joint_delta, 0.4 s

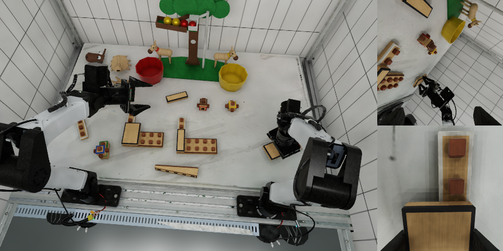R joints -9 80 39 -39 13 54, 228 -378 33, 11 -24 -96, -90 -44 0, 63. L joints -7 77 44 -8 49 -88, 321 133 186, 39 -81 -43, 63 -11 77, 75. Camera -147 -41 847, 48 3 -88, 7 -100 1

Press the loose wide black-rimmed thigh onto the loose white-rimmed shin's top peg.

R501501500500502500522 L500500500500500500499
